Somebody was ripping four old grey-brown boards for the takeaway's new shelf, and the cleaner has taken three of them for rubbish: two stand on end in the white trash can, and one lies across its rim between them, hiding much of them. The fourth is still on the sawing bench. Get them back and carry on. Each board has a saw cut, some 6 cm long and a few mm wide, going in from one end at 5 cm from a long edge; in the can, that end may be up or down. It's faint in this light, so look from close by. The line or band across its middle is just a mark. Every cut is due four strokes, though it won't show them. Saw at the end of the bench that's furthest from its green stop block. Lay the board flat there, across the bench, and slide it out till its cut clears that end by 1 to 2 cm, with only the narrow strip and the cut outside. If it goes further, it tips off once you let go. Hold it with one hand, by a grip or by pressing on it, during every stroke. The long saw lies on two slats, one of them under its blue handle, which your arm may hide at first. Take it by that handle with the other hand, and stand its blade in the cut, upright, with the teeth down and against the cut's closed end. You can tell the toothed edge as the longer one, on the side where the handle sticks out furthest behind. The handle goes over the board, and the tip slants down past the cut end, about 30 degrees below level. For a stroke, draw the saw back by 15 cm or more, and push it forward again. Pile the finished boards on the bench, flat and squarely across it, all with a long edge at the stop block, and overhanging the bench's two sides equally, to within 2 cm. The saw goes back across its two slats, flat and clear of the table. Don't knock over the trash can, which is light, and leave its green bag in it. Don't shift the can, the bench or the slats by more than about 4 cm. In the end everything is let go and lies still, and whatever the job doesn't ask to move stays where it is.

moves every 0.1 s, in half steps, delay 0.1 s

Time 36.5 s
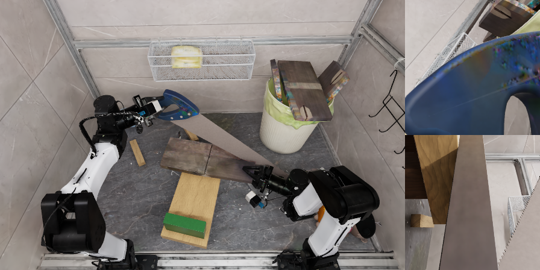C550 R534683356412499548500400498019 L465622386583495555539575447026

L390442518492514500490
L368434527487512498490
L365436529486510496490
L365440532483506496490
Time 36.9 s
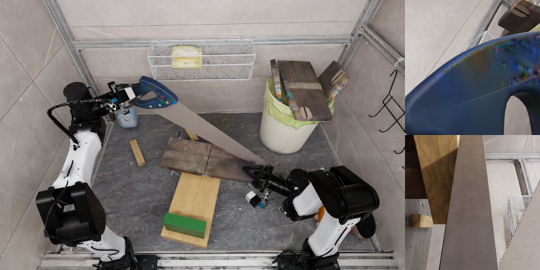C550 R534683356412499548500400498019 L447609388584493553538578450027

L363444536483504496490
L382458536486502496490
L399476534488500495490
L434502532490498495490
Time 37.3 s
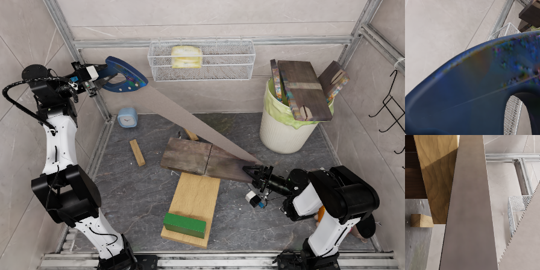C550 R534683356412499548500400498019 L427597393584493554538578450026

L460516530492496497490
L497534521496494498490
L523544517499492501490
L568566507501490501490
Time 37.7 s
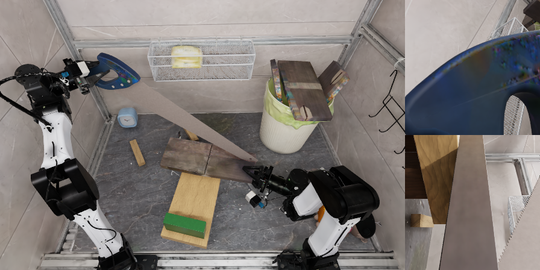C550 R534683356412499548500400498019 L422598395583494555539576448026

L608572495505488503490
L631572485507488505490
L631570485507488505490
L621576488501486501490
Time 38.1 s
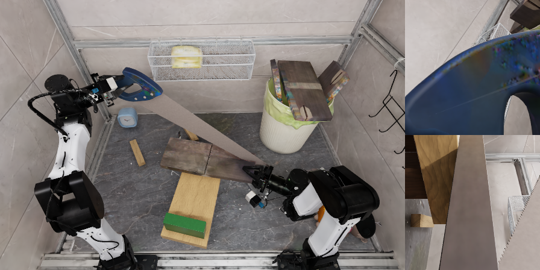C550 R534683356412499548500400498019 L442607391584493554539577450026

L618588494494486500490
L598580498490490498490
L581566495492494500490
L544540495492498500490
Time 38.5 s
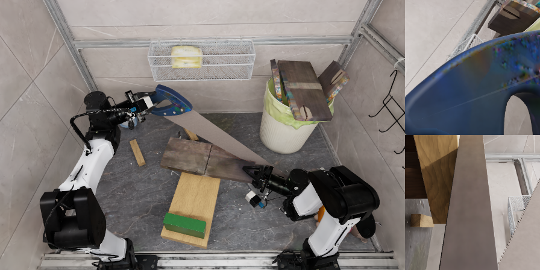C550 R534683356412499548500400498019 L463620387584493554539577450026

L522524491492502500490
L486498494492508500490
L463486495490510501490
L419460503489512499490
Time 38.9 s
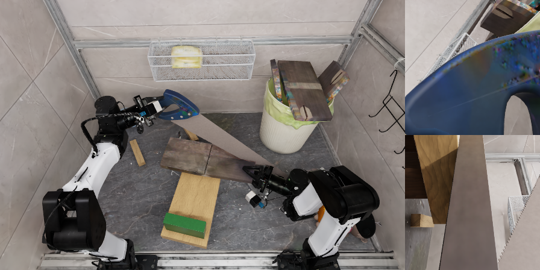C550 R534683356412499548500400498019 L466623386583494555540576448026

L389438511489514499490
L373432520487514498490
L370442528482512498490
L366450534479510495490
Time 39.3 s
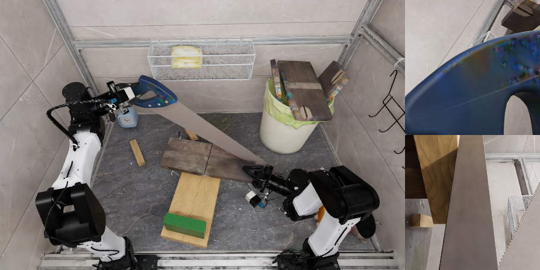C550 R534683356412499548500400498019 L447608388584492554538579452026

L363450536479506495490
L381464534482504495490
L403476533486502496490
L442500528489500497490
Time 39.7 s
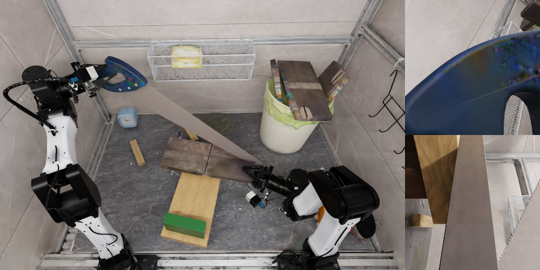C550 R534683356412499548500400498019 L426597393584493554538578451026

L465516526490498498490
L499536520493496498490
L523550517494492500490
L568572507497490500490
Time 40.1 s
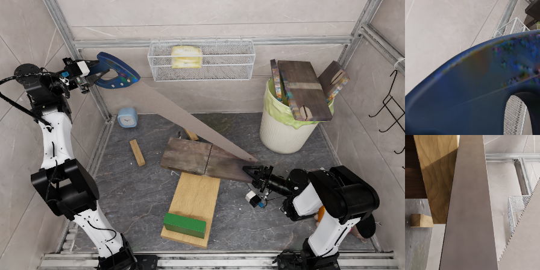C550 R534683356412499548500400498019 L422597395583493555539577450026

L607576493503490503490
L631574485507490505490
L631570485505488503490
L624580489499488501490
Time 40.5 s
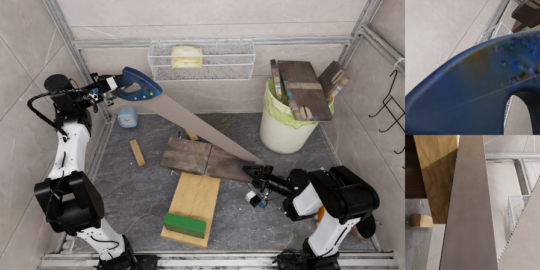C550 R534683356412499548500400498019 L444608390584492554539578451027

L621588491494488500490
L601582493490492498490
L586570488489500499490
L547542493490500501490
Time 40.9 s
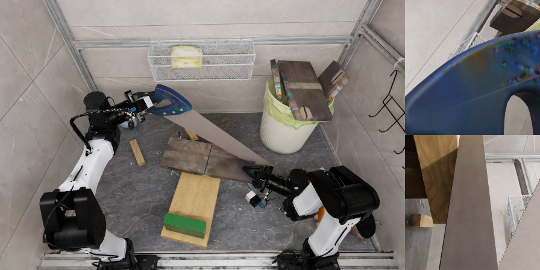C550 R534683356412499548500400498019 L464621387583493555540577450026

L520522495493500501490
L506510497
L503510497493502501490
L503510497493502501490
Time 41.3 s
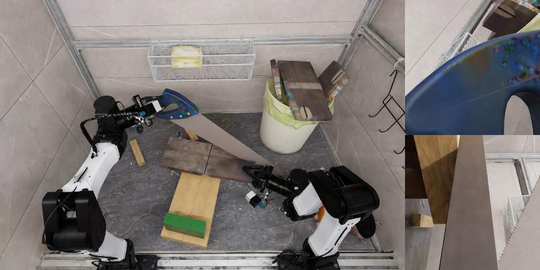C550 R534683356412499548500400498019 L466622387583493556540576449026

L503510497493502501490
L503510497
L503508497
L504508496
L504506496
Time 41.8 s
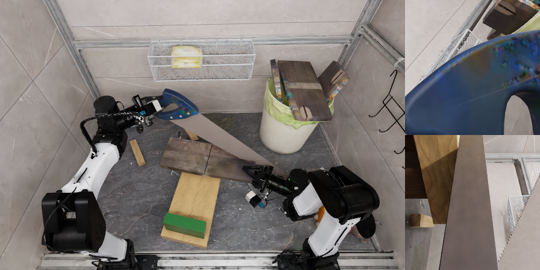C550 R534683356412499548500400498019 L466623387582494557541575448026

L504506496
L504504496
L504504496
L504504496
L504504496
L504504496
L504504496
L504504496
L503504497
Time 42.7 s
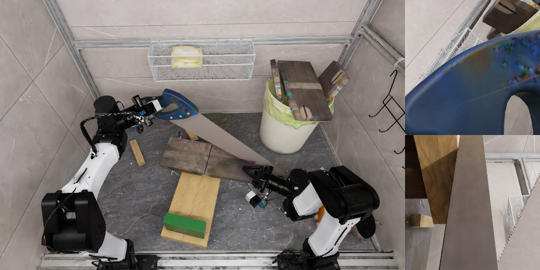C550 R534683356412499548500400498019 L466623387582495557541575448026

L503504497
L503502497
L503502497
L503504497
L503502497
L503502497
L497480497498502491490
L493456495495504483490
L483414496496504471490
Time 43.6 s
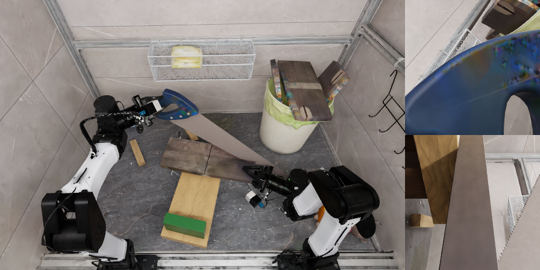C550 R534683356412499548500400498019 L466623386583495556540575448026

L472376496494502460490
L460358498493500450490
L455360497493498444490
R501502501497500500490 L446392505489496437490
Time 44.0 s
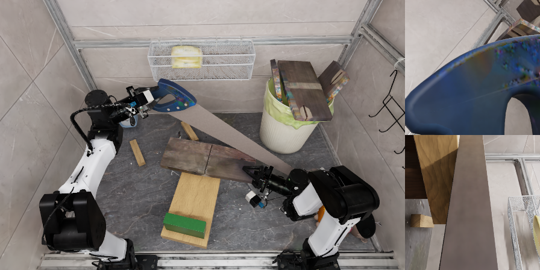C550 R534683356412499548500400498019 L465610384585486551544572446027

R501502501494500500490 L432420520490488431490
R501482501494500505490 L417440534487482426490
R500462500491500511490 L411452539483480421490
R496436496496496517490 L408456542479478417490
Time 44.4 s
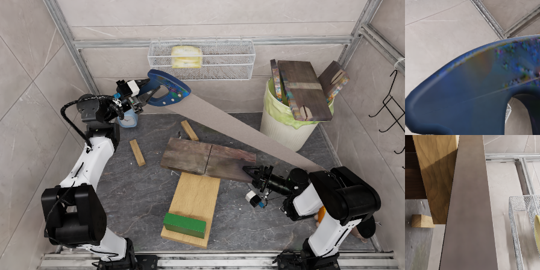C550 R534683356412500548500400501019 L462603382585473546552561440027

R493410490505494520490 L403450544479476414490
R479406462515480519490 L395446545481472410490
R465398437526468517490 L390448548481470407490
R449400406536454516490 L390454548480470408490
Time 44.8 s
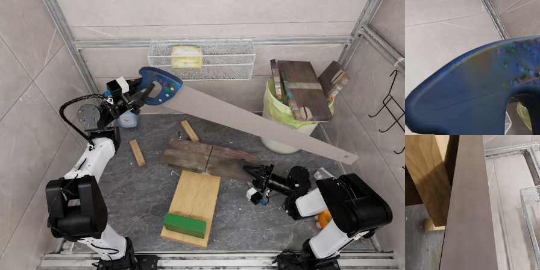C550 R534682356412504548504401515019 L457602384579462548561544434027

R433402380542440516490 L390458548481472413490
R432410379546438515490 L397462544485472423490
R440420385545440514490 L406468541488472430490
R460440410540454512490 L416472535492472440490
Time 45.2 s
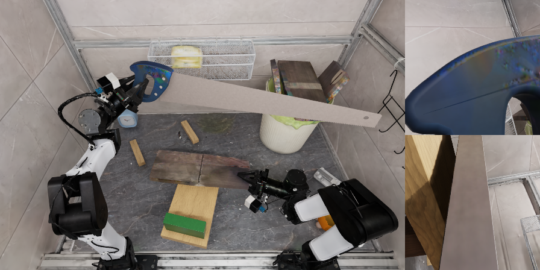C550 R527680346406502534504401516019 L452600386570453554569528433027

R475454436536466511490 L423476534493474447490
R487452458535476512490 L426476531494474452490
R489448470530482513490 L428476530496474453490
R489446470528482513490 L428476530496474453490
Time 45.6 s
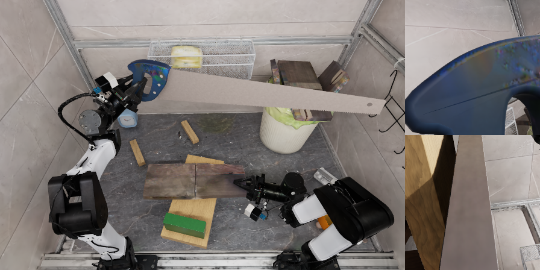C550 R524681340403501525502401512019 L451600387568452555571524433027

R490446471526482511490 L428476530496474453490
R490446471526482511490 L429474529497474454490
R490446471526482511490 L435472526498476459490
R490446471526484511490 L444470521501476465490
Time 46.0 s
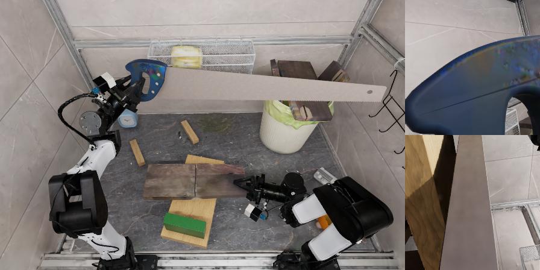C550 R524681340403501524502401512019 L449601389564449557573518434027

R493448474526486511490 L452470516503478470490
R497448484526492511490 L460472512504480475490
R501450499529500512490 L465476509504482480490
R506452513529508512490 L471480507505484485490
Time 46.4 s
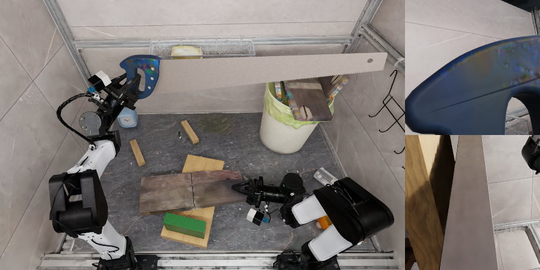C550 R522680334401500512502401514019 L445599390558445561577511437027

R506456519529512512490 L478484506503488489490
R505462520525512510490 L484488503503490492490
R505466517521510508490 L490492501503494495490
R502470514519508507490 L496494498
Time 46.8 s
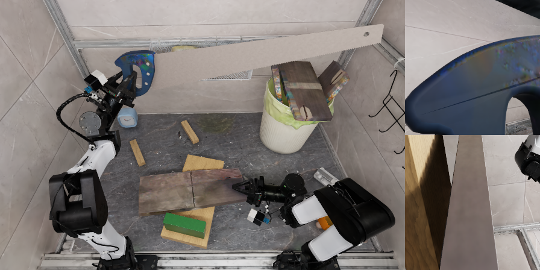C550 R522678334401498513504401510019 L443597391551441563580506441027

R504472510519506507490 L502496496
R501476507518504505490 L504498496
R501476504517502507490 L504500496
R501476501517500507490 L504500496
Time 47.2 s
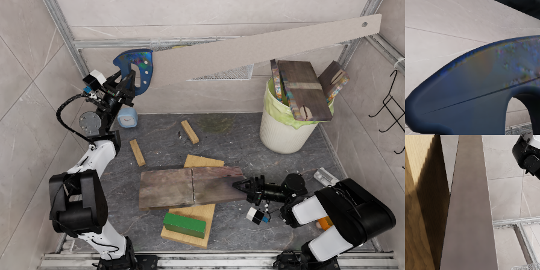C550 R522677335401497516504400508019 L442597392549441564581505442027

R500476500515500505490 L504500496
R500478500515500505490 L506500497
R500480497515500505490 L506500497
R500480497514500506490 L504500499
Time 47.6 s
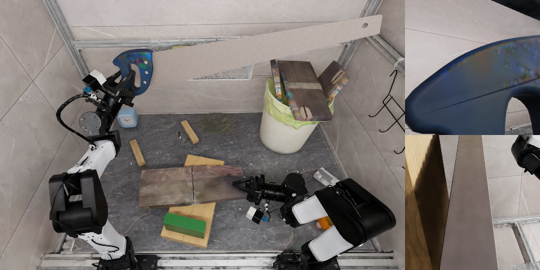C550 R522677336401497516505400507019 L442597391549440563581506442027

R500480497512500505490 L504500499
R500480497512500505490 L504500499
R500498494514496498490 L504500499
R502516493519494491490
R503522495519494491490
R502528496512496492490
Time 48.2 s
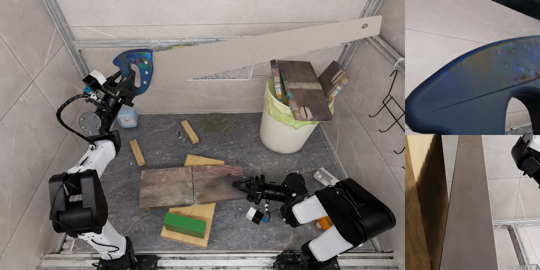C550 R522677336401497516503400501019 L442597391549440563582506442027

R500540497499496493490
R500548497492496494490
R500534494495496497490
R502512493
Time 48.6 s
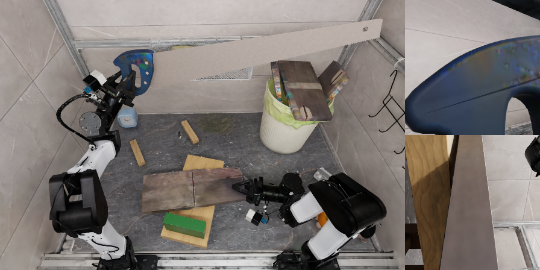C550 R522683336401500515500400500019 L442597391550441563581507442027

R502506490
R502506490
R502506490
R502506490
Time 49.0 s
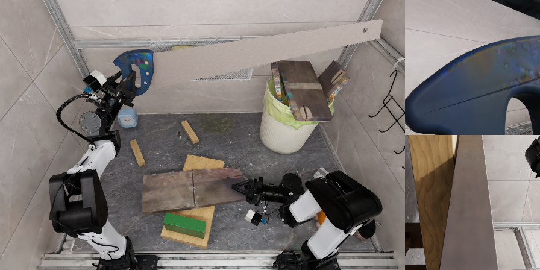C550 R522683336401500515500400500019 L442597391550441563581507442027

R502506490
R502504493
R502504493
R502504493
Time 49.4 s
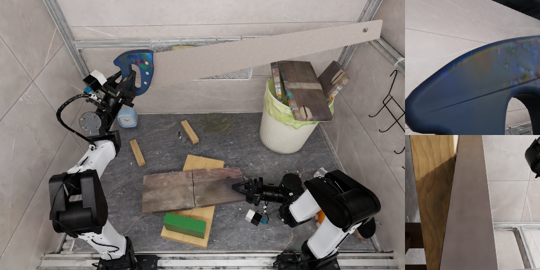C550 R522683337401500515500400499019 L442597391550441563581507442027

R502504493
R502504493
R502504493
R500502494
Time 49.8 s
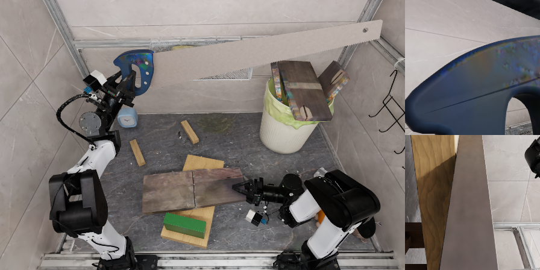C550 R523683336401500515500400499019 L442597391550441563581507442027

R499502496
R499502496
R499502496
R499502496
R499502496
R499502496
R499502496
R500502497
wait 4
